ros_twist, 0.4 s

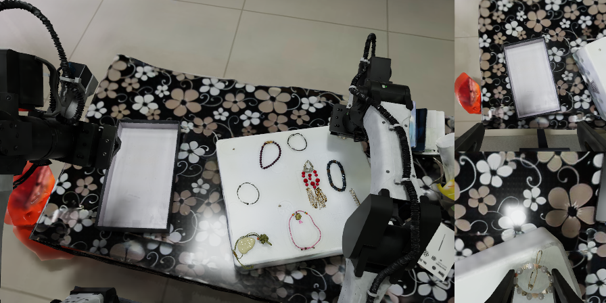R 532 -214 112, 30 0 -95, -1 -100 0, 39. L 274 274 322, 49 1 -87, -1 -100 -2, 94. Camera 63 -19 812, 44 10 -89, 22 -97 0

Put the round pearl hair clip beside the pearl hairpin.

right_twist: {linear: {x: -0.068, y: -0.006, z: 0.090}, angular: {x: 0.00, y: -0.01, z: -0.11}}
right_gripper: {position: 0.034}
left_twist: {linear: {x: 0.000, y: 0.000, z: 0.000}, angular: {x: 0.00, y: 0.00, z: 0.00}}
left_gripper: {position: 0.094}
